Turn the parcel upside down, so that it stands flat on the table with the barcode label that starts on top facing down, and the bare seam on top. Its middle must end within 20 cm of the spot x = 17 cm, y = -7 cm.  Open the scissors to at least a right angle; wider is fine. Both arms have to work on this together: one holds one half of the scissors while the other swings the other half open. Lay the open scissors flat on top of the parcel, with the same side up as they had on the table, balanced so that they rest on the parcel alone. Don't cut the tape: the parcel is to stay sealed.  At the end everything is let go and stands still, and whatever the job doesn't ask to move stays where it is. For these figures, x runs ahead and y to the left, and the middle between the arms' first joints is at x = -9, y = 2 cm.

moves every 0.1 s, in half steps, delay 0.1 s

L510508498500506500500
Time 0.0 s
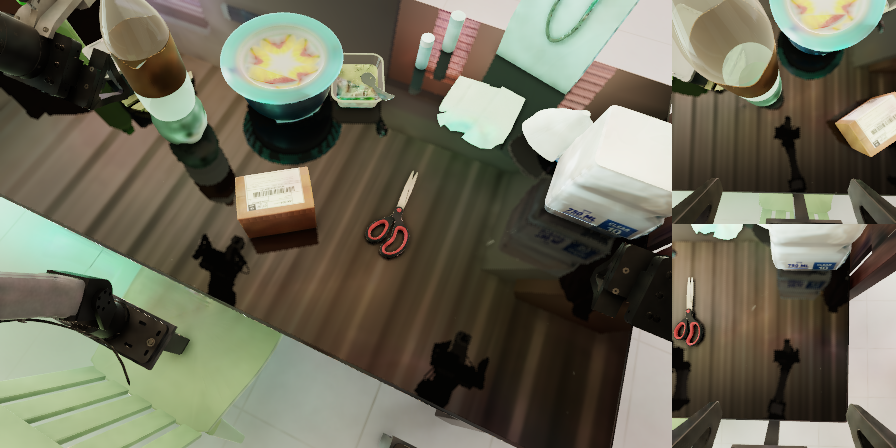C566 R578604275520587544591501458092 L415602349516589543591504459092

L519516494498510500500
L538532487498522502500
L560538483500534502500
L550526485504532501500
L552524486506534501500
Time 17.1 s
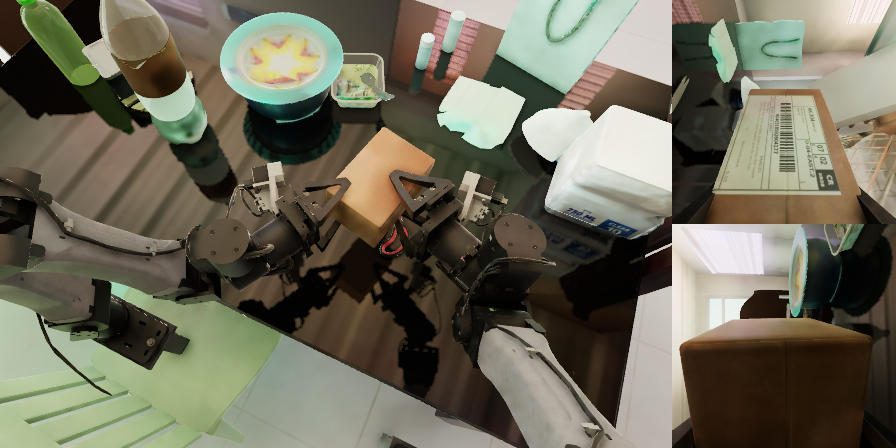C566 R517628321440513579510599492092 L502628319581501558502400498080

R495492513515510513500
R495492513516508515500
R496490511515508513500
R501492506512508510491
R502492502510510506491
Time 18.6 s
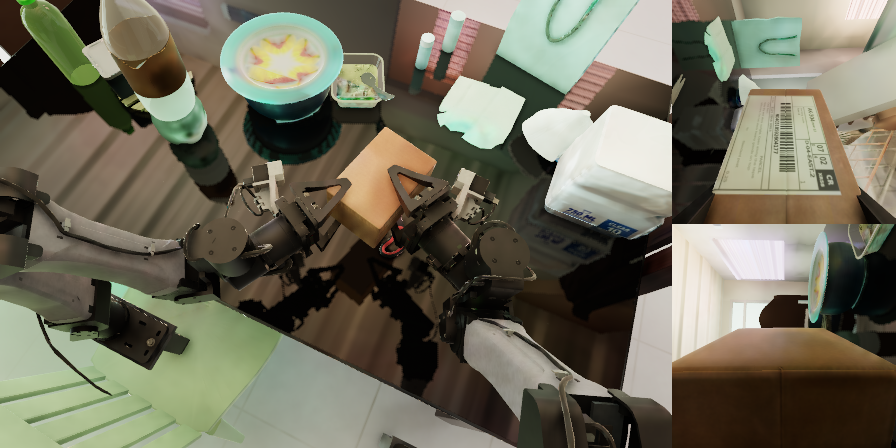C566 R515627324442500581501600501084 L502627319582500557502400496080

R502498502 L498502502
hold
hold
hold
hold
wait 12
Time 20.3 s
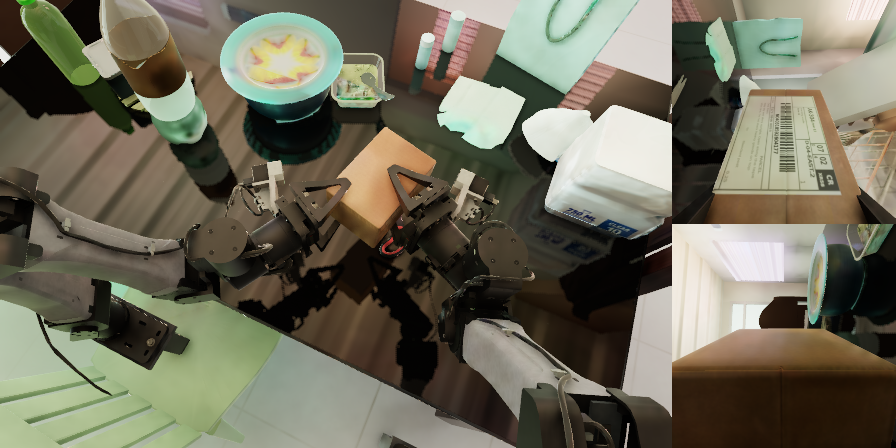C566 R515627324443500582500600500083 L502628319582500557502400497080

R498496500
R498496500
R500496500
R500496500 L500500502500498498514
R500496500 L500500502500498498514
R498496500 L500502500500500502510
L505510495509504512500
L507512494512504516500
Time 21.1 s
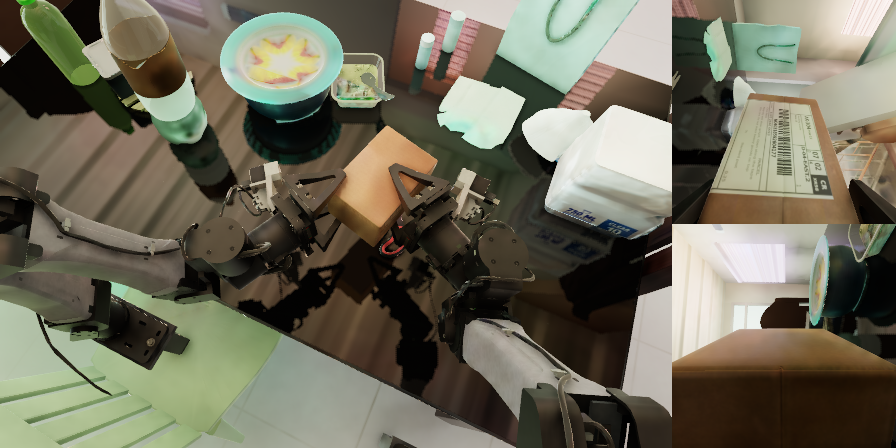C566 R516627324443499582500600501083 L501626320580498560494400503092

L507512492514504515500
R501502496 L499512488514504515500
R507502492 L490512484512504516500
R515504482499496496490 L469512470509504514500
R523504474499496494490 L449514456509504512500
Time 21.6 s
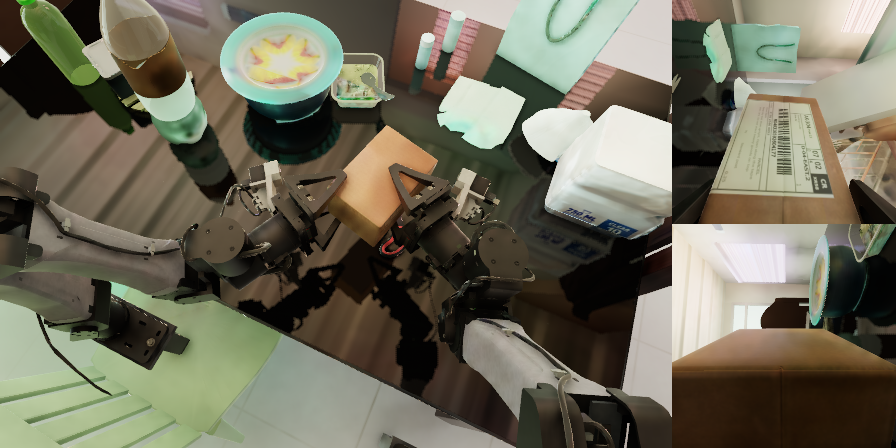C566 R516627324443499582500600501083 L501626319580498560496400501092

R529510465498490484490 L434514443507502511500
R527512457501484475490 L428510442506498509500
R512508461499480478490 L442512460506496509500
R498508453500472471490 L439524464507494513500
R495512450501466467490 L436536461508492517500
